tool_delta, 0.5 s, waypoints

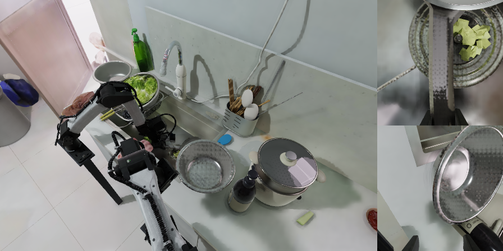R -63 638 292, 42 84 34, 66 -54 52, 45. L -159 1013 667, 39 92 0, -4 2 -100, 22. Camera 812, -1 77 63, 100 1 0

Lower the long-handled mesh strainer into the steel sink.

R500500500500500500501 L500500504497503500478
